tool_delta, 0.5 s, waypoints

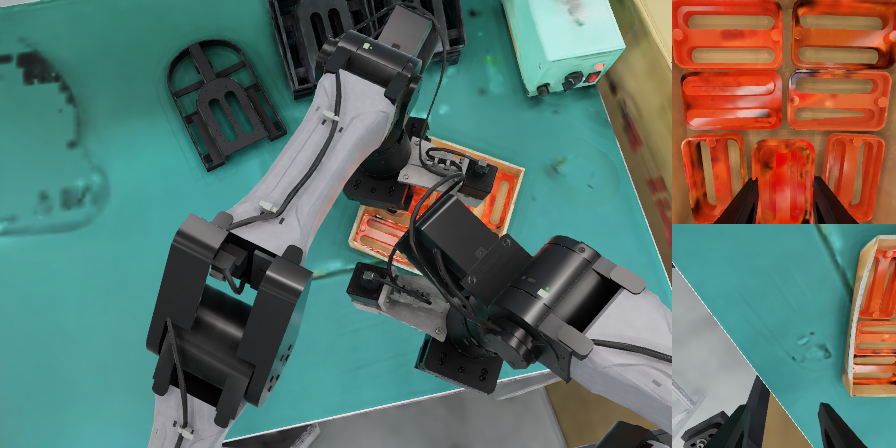R 107 718 115, -16 99 5, 34 1 94, 51. L 74 792 290, 26 96 -12, -32 -3 -95, 40. Camera 822, 0 95 30, 100 0 0

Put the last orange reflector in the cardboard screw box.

R500500500500500500500 L495498505501500503489
